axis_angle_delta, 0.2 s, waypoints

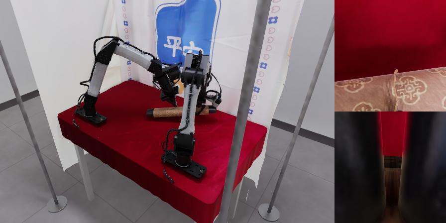R 339 -169 71, -4 5 -100, -86 -51 1, 64. L 290 -58 90, 26 -31 -92, 49 -78 40, 2. Camera -669 -731 788, 67 51 -54, 61 -80 0

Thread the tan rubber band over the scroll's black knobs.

right position: 0.3 0.9 -2.9; rotation: 0.81 0.54 0.21 6.7; gripper: 2.3
left position: -0.2 -0.4 -1.3; rotation: 0.17 0.98 -0.13 3.6; gripper: 0.0
